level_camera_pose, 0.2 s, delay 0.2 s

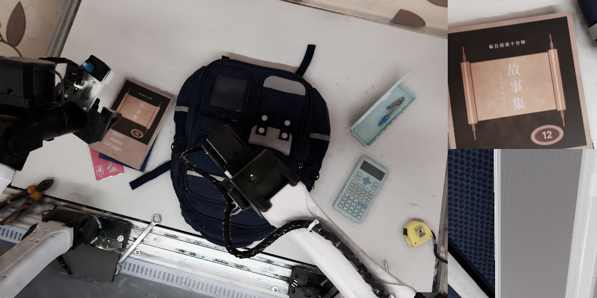R 50 641 47, 1 99 12, 70 -9 70, 11. L -248 580 181, 28 87 40, 83 -1 -56, 54. Camera 749, 0 99 17, 100 0 0
R513660262501599512570491570011 L438645295528587540583499444054

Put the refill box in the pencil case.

R515643262504599512578490561009
